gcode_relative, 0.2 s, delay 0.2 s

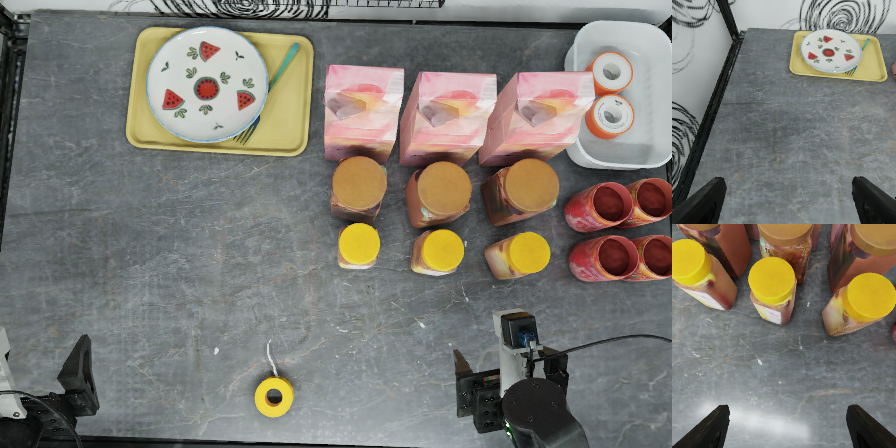R 221 -206 175, 57 14 -81, 19 -98 -3, 85. L 220 326 248, 78 8 -62, 10 -99 0, 90. Camera 277 3 865, 15 -1 -99, 2 -100 1

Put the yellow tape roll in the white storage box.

T1 G91 G1 X-15.7 Y17.0 Z-3.1 A0.2 B-0.4 C0.7 S86.2
T2 G91 G1 X0.0 Y0.0 Z0.0 A0.0 B0.0 C0.0 S90.0
